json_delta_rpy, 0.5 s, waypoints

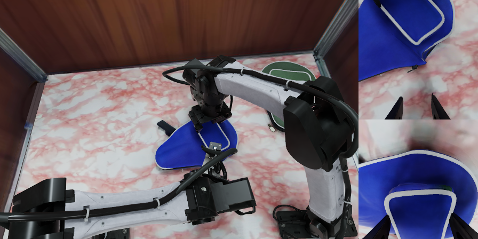R 301 -44 62, -12 8 -99, 39 -91 -12, 72. L 124 -29 85, 45 -12 -88, -27 -96 -1, 35. Camera 0 2 729, 44 6 -89, -3 -100 -9

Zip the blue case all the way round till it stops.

{"right": {"position": {"x": -2.5, "y": -1.9, "z": -0.8}, "rotation": {"roll": -1.4, "pitch": 0.9, "yaw": -0.9}, "grip": 1.00}, "left": {"position": {"x": 2.1, "y": -2.9, "z": 4.4}, "rotation": {"roll": -0.6, "pitch": -0.5, "yaw": 0.3}, "grip": 0.39}}
